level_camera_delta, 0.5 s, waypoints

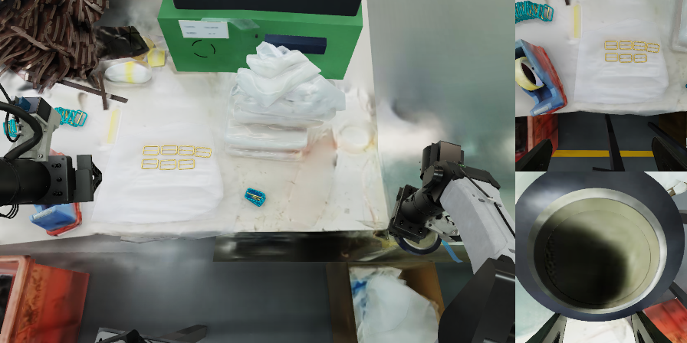R 325 720 179, 0 100 -2, -42 -2 -91, 61. L -308 477 191, 0 91 41, 100 -1 3, 92. Camera 743, 0 92 39, 100 0 0

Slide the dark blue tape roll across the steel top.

R501500498500501501499 L446528513497485499500
